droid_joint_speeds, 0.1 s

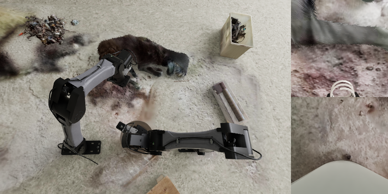R joints 86 88 53 -25 15 24, 60 47 81, 27 45 -85, 85 -53 -1, 29. L joints -31 117 92 -60 0 -6, 350 104 65, 7 -3 -100, -43 -90 -1, 21. Camera -8 1 818, 34 -4 -94, -2 -100 4

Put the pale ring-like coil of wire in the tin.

[-0.03, -0.11, 0.34, -0.51, -0.05, -0.11, 0.69, 0.00, 0.00, 0.00, 0.00, 0.00, 0.00, 0.81]
